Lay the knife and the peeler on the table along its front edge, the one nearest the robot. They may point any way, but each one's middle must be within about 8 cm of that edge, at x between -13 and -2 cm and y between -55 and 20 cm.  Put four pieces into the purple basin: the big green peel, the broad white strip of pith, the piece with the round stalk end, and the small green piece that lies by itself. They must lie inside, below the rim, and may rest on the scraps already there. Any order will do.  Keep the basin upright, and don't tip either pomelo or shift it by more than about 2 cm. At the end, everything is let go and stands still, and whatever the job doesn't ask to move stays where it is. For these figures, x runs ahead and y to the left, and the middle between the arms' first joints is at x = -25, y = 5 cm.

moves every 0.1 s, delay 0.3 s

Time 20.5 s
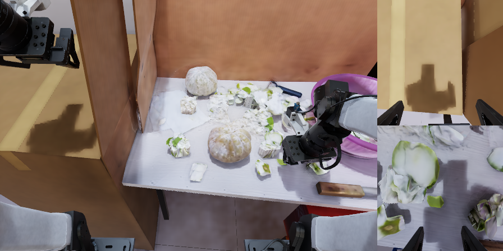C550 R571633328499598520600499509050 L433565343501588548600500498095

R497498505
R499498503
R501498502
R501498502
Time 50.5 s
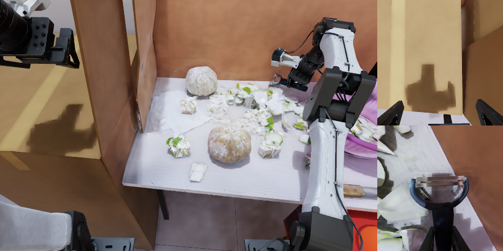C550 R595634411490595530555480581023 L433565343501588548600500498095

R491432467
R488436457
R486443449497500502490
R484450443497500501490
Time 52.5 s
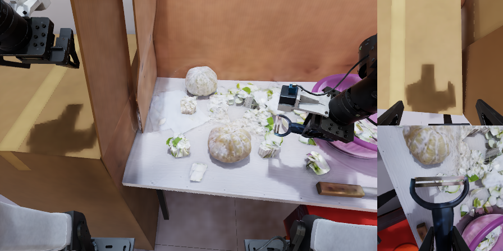C550 R566604327482595527536481591023 L433565343501588548600500498095

R496563494503493499490
R499553503503496499490
R500547506503497499490
R501536508502498499490
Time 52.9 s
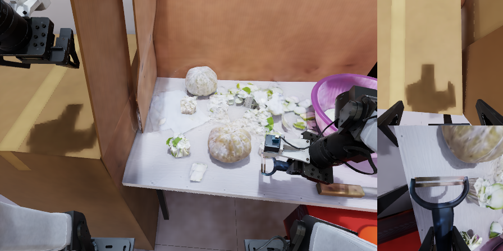C550 R561626317479595523526483595023 L433565343501588548600500498095

R500529506
R500518504
R499512500
R498509496499499500518
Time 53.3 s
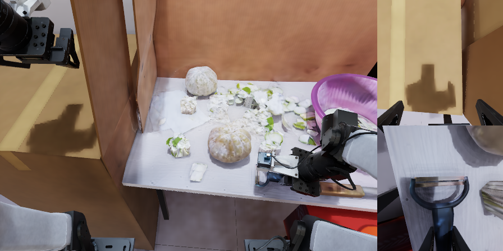C550 R561639317480595525524481595023 L433565343501588548600500498095

R497509493497499501518
R496510491496499501513
R496509490495499502500
R496509490496499502500
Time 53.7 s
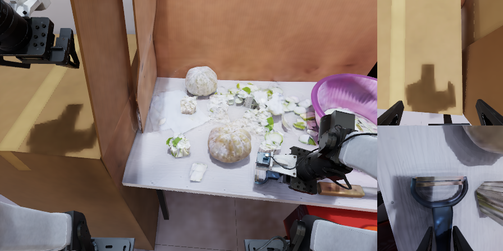C550 R562640320481594529524476594033 L433565343501588548600500498095

R497506493497499501500
R498503495
R498503495
R498503496
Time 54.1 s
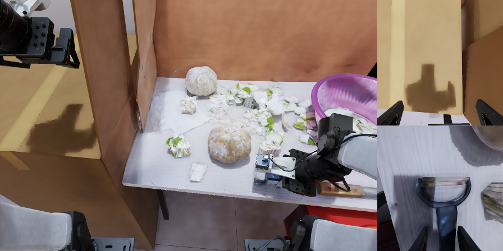C550 R562642319480594527524478595040 L433565343501588548600500498095

R498503496
R499503496
R499503496
R499503496
R499503497
R500493497
R500483498500500500500
R499466498499500500500
R498450502499499500500
R483442509498498500500
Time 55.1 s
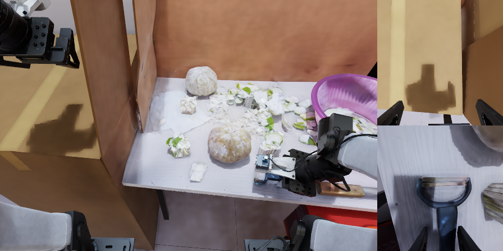C550 R561642318480594526523479595040 L433565343501588548600500498095

R465444509494496501500
R449453510490497502505
R446459513488501500505
R444468517487504499508
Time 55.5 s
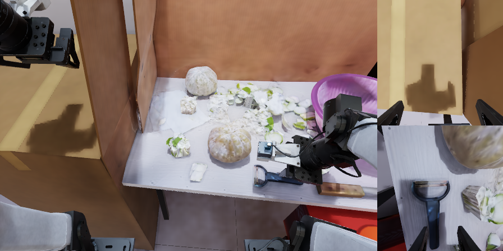C550 R558628321478594526518477596040 L433565343501588548600500498095

R444473521488505498506
R443478525490506498508
R442480528491505498505
R439485530493505498500
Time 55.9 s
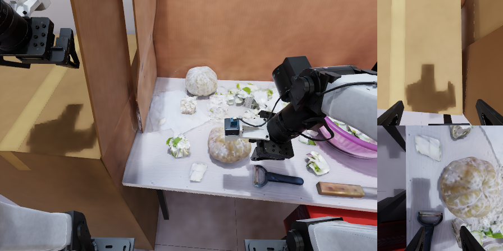C550 R536616326474596513506488599048 L433565343501588548600500498095

R438489530494504498500
R440498528496504498500
R444504527497504498500
R455512523499505498500
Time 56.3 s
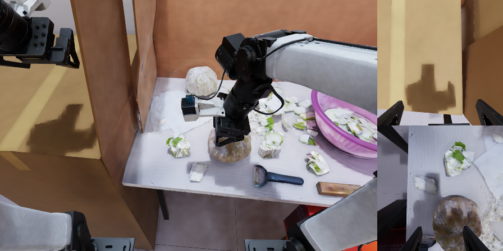C550 R514612335474597501503499600054 L433565343501588548600500498095

R464516521501505498500
R478517516503505499500
R485515516504505500500
R491506516505504501500
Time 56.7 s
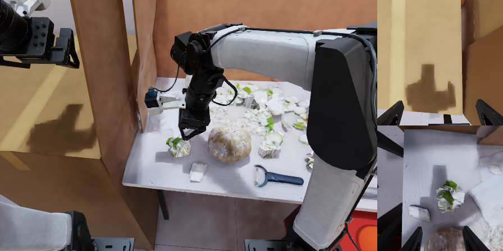C550 R496616340476597495502506600054 L433565343501588548600500498095

R495503513505503500500
R498501509504503499500
R499501507503502499500
R500501506502502498500
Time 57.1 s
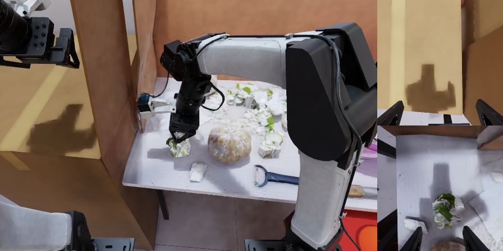C550 R491621342475597495504506600054 L433565343501588548600500498095

R500501506502502498500
R500501506502502499500
R499499505
R499498504
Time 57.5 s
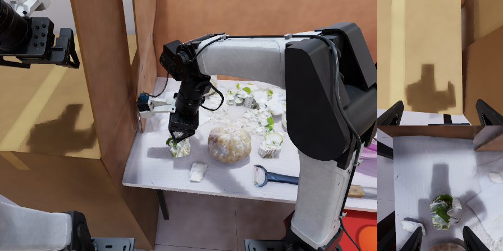C550 R491621343476597496505505600054 L433565343501588548600500498095

R499497503
R499498502
R499498501
R499498501
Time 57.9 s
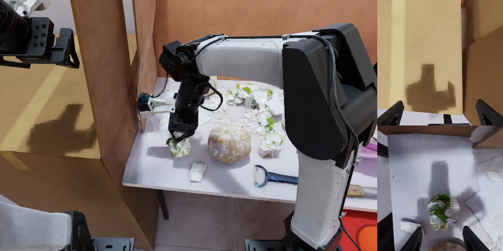C550 R491622344477597498506504600054 L433565343501588548600500498095

R499498501
R499498501
R499498501
R499498501
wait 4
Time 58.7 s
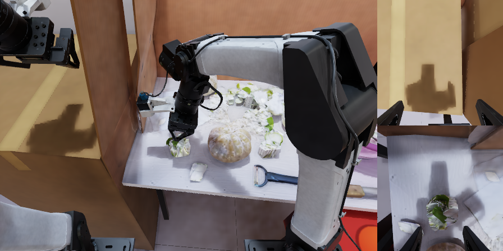C550 R491621344476597499506503600054 L433565343501588548600500498095

hold
R500504499500494500500
R500509499500488500500
R500511498500482500500
R500512498499479500500
R499510498499478501500
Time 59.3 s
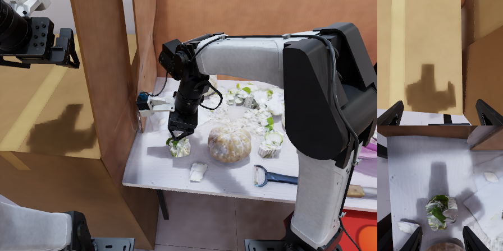C550 R491621345476597499505503600054 L433565343501588548600500498095

R499508498499477501500
R500508497499477501500
R502509496498477501500
R503511495497478500500
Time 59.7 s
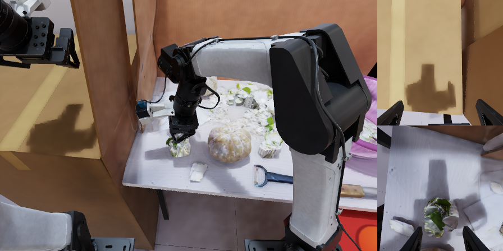C550 R490625345477597495486501599054 L433565343501588548600500498095

R503511495497480500500
R503510495497484500500
R504509494497489501500
R504509495497494501500
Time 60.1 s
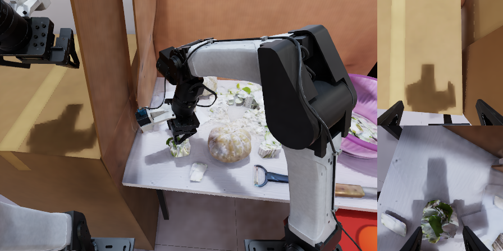C550 R489627345479597491466501594054 L433565343501588548600500498095

R503510495497497501500
R503512495497498500500
R504512495497499500500
R505512494496499500500
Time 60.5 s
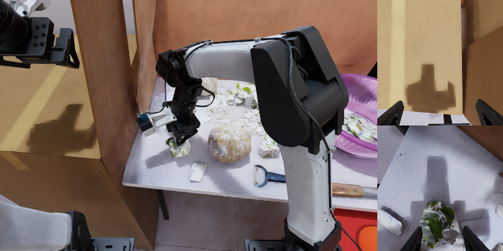C550 R489629345480597489456501590054 L433565343501588548600500498095

R506510493496499500500
R505509493496499500500
R506509493496499499495
R506509493496499499495
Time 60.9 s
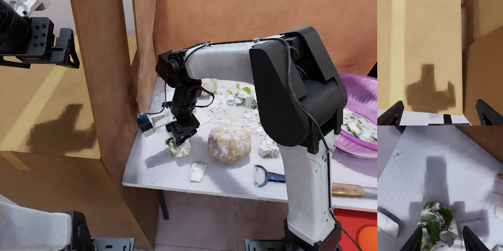C550 R488630345479597490456499590054 L433565343501588548600500498095

R505507494496500499492
R504505496497500500492
R502502497498500500492
R501500498499500500492
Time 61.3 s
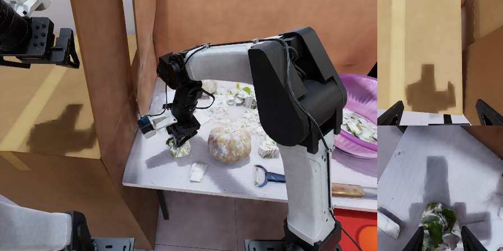C550 R489631345480597489455501589049 L433565343501588548600500498095

R500499499500500500492
R500500499500500500492
R500500499500500499492
R500499499500500500492
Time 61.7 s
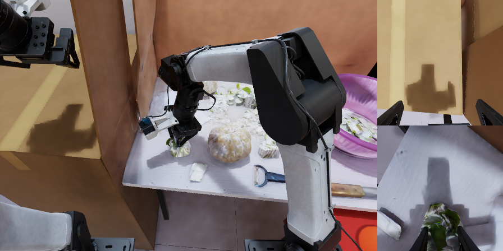C550 R490632344479597487455503589037 L433565343501588548600500498095

R500499499500500500492
R501499500500500500492
R500499500500500500495
R500499500500500500495
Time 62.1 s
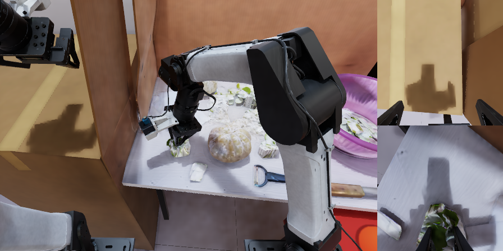C550 R490632344479597487455503589028 L433565343501588548600500498095

R500499499500500500506
hold
hold
hold
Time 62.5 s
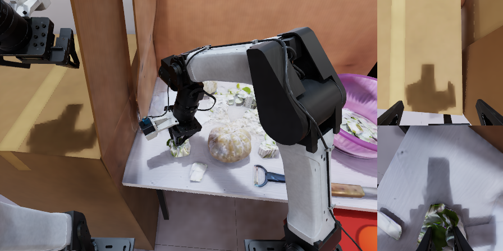C550 R490632344479597487455503589028 L433565343501588548600500498095

R501488500
R501477501
R507461503501504501500
R512446507502508502500
R532438511503516502500
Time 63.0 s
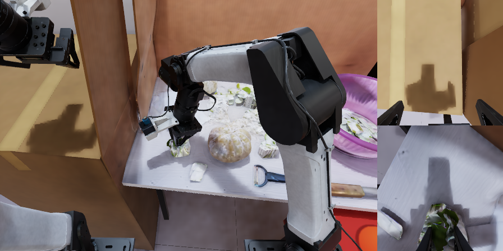C550 R490632343480597485455504589028 L433565343501588548600500498095

R548435514503522502500
R563443514502529502500
R569452514502532501500
R570464513501535501500
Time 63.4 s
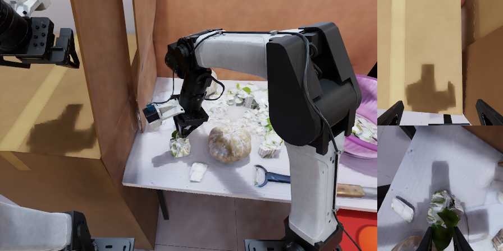C550 R494623344480597486460505591027 L433565343501588548600500498095

R570473510500535501500
R569481509500536501500
R567484510501536501500
R565486511502536501500
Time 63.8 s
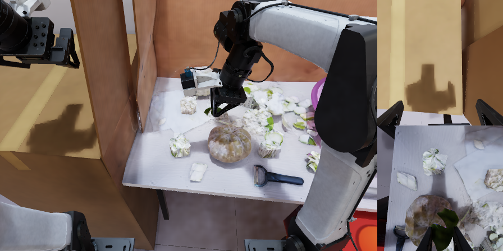C550 R520607351475597496497503600027 L433565343501588548600500498095

R565486513502536501500
R565489514503536500500
R566490515503536500500
R567492517504537499500
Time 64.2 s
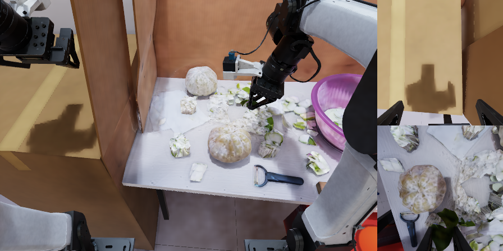C550 R543604354475597504535505594027 L433565343501588548600500498095

R570493521505537498500
R575497525505537497500
R579503527504537497500
R582510527504536497500
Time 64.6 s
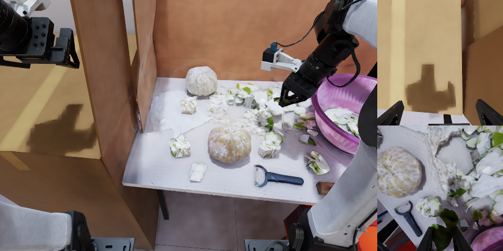C550 R565604355477597512568508573027 L433565343501588548600500498095

R583513526504534496500
R582518526504531495500
R582522527504528495500
R575530525504519495500
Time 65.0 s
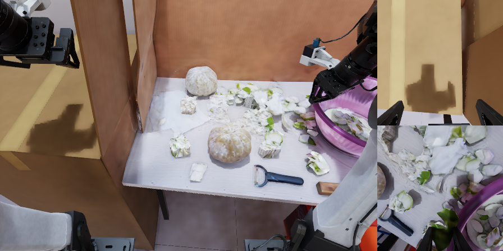C550 R589607359482597519590509542027 L433565343501588548600500498095

R569536522504511495500
R553538519504504494500
R540537517505501494500
R527529516505499493500
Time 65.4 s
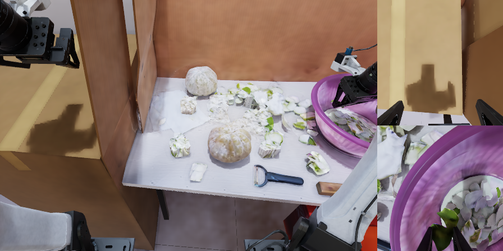C550 R611617364487597522598509517027 L433565343501588548600500498095

R519523515505499494500
R513515511504499495522
R510509509503499495522
R508505508503499496513
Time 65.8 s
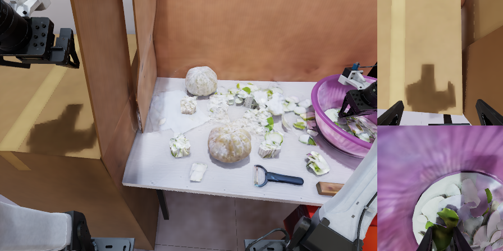C550 R622629366489597523599508514027 L433565343501588548600500498095

R508503507503499496500
R508502506502500496500
R507502506502500497500
R506502505501500497500
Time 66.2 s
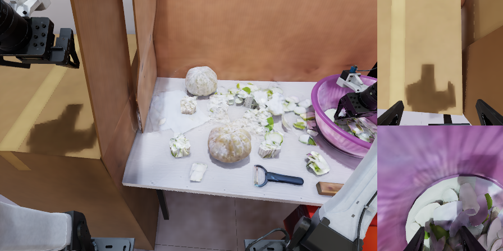C550 R623632367490596524599507514048 L433565343501588548600500498095

R505502503
R503502501
R503501500
hold
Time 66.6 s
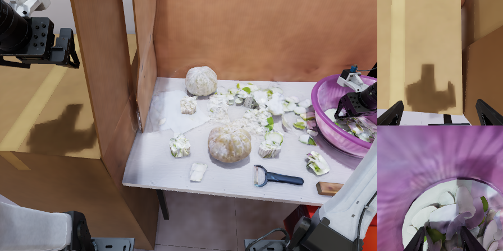C550 R624632368491596526599505515048 L433565343501588548600500498095

hold
hold
hold
hold
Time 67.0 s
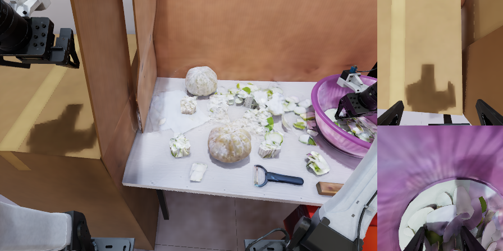C550 R624633368493596526599504515048 L433565343501588548600500498095

R500488500
R500478500
R499461500500502500500
R497448499500503500500
R486435498499506501505
R475427497498508501505
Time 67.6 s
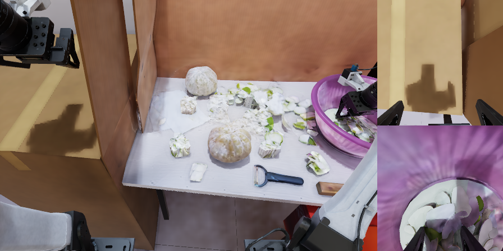C550 R625630368493596526599503515048 L433565343501588548600500498095

R452430499498511502516
R434434501498512502514
R420451502498513502520
R418467505499515501514
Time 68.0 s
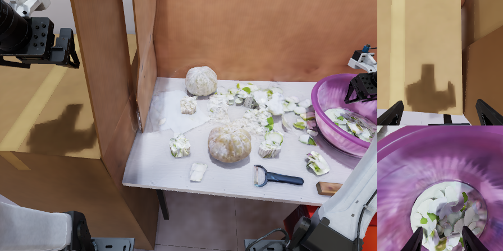C550 R624615371495596526599502510055 L433565343501588548600500498095

R422490505499516501517
R427507506499517500510
R439520510501516499505
R448525513503515498500
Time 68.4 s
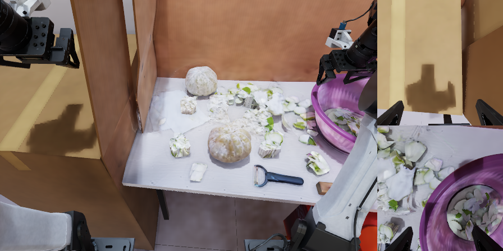C550 R603603374496597524600503505078 L433565343501588548600500498095

R464525515506513498500
R476523516508511498500
R489517515508508498500
R496514514508506498500
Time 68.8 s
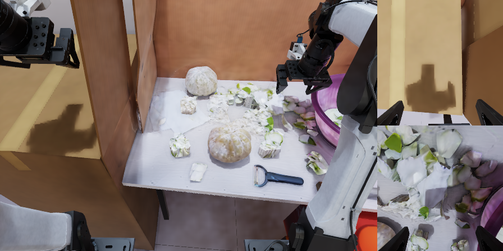C550 R576615375497599516600504495087 L433565343501588548600500498095

R499506511507504499500
R499502507505503499500
R498498505503502499500
R498498503
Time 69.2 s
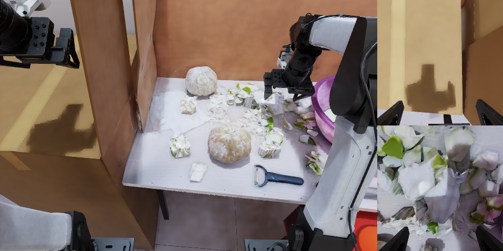C550 R572622378499598520599503489087 L433565343501588548600500498095

R497498501
R497498501
R497498500
R498499499
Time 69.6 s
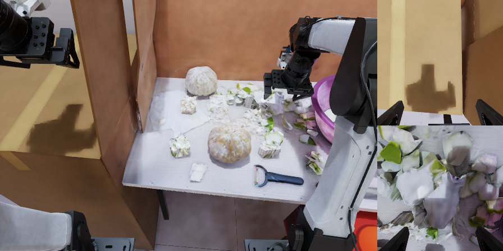C550 R573623379500598522599503488087 L433565343501588548600500498095

R499498499
R500497499
R500496500
R500496500
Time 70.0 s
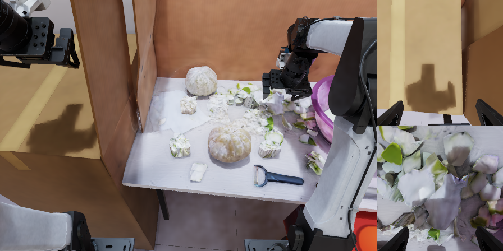C550 R572623379500598522599502487087 L433565343501588548600500498095

R500496500
R500496500
R500497500
R500497500
R500497500
R500497500
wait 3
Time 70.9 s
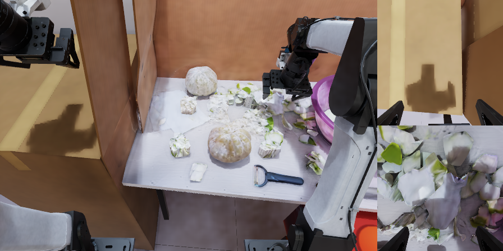C550 R572623379501597522599502487087 L433565343501588548600500498095

hold
R500508501500500500495
R501516502500501500495
R501522503500501500492
R501522504500501500493
R501522506500501500495
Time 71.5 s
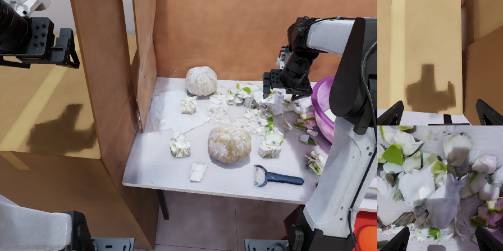C550 R572623379501597523599502487085 L433565343501588548600500498095

R501522505
R501523504
R500525502
R500526502497502501500
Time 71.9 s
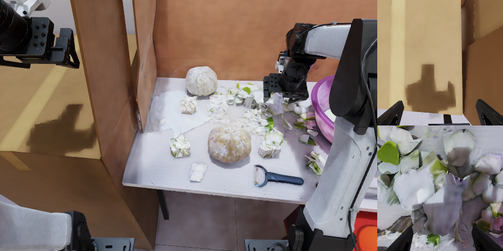C550 R572626380501597524599502487077 L433565343501588548600500498095

R500527501497502501500
R500526501497501501500
R500523500497501501500
R500520500497501501500
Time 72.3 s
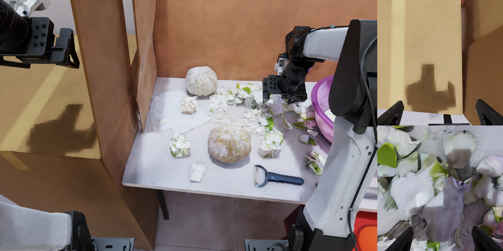C550 R572628381501597526599502487077 L433565343501588548600500498095

R500518500497501501500
R500518499496501501500
R500518499496501501495
R500518499496501501495
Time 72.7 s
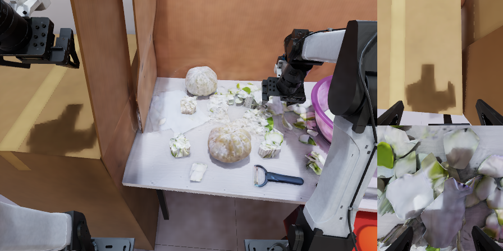C550 R572630381501597526599502486077 L433565343501588548600500498095

R500515499497501501492
R500507500499500500492
R500501501500500500492
R500500500500500500492
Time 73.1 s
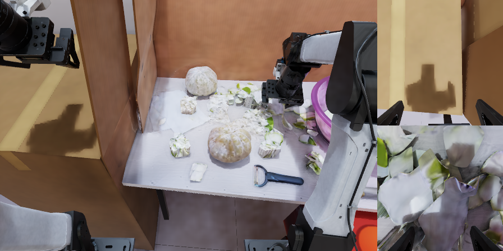C550 R572634380501597523599503486071 L433565343501588548600500498095

R500500500500500500492
R500500500500500500492
R500500500500500500492
R500500500500500500492
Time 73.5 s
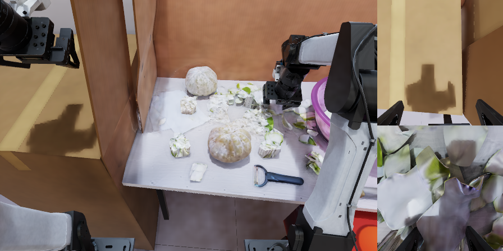C550 R572635381501597523599503486060 L433565343501588548600500498095

R500500500500500500492
R500500499500500500495
R500500500500500500495
R500500499500500500506
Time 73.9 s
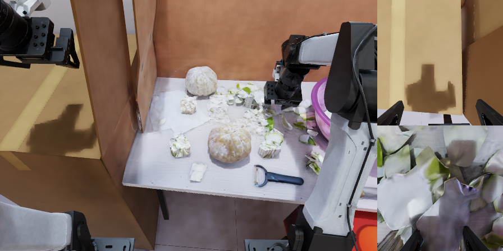C550 R572635381501597523599503486054 L433565343501588548600500498095

hold
hold
hold
R500489499
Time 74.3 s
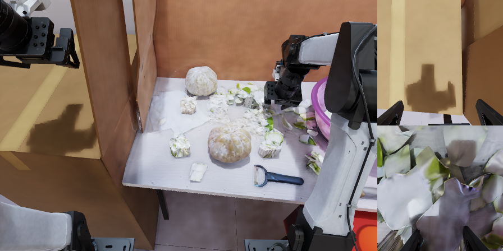C550 R572635381501597523599503486054 L433565343501588548600500498095

R500478498
R500461497
R501443497
R505424496503501500500
R508410491504502500500
R519408483503503499500
